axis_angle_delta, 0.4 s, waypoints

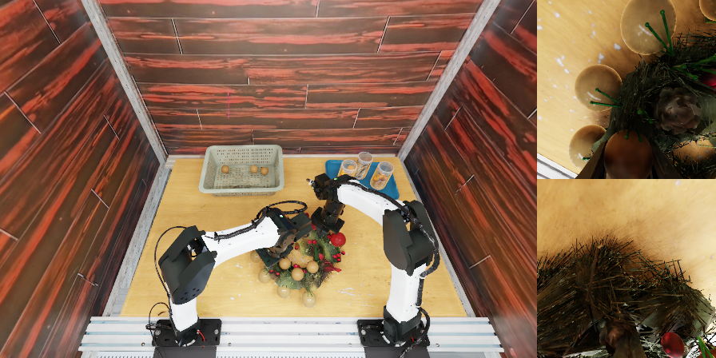R 296 -125 67, -18 15 -97, -61 -79 -1, 0. L 206 53 86, 13 12 -99, 60 -80 -2, 37. Camera -126 55 892, 64 1 -77, 0 -100 -1

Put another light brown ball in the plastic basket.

right position: 0.1 -0.4 -3.0; rotation: -0.94 0.24 0.23 1.9; gripper: 0.1
left position: 1.5 0.3 6.3; rotation: -0.11 -0.87 -0.48 2.2; gripper: 3.2
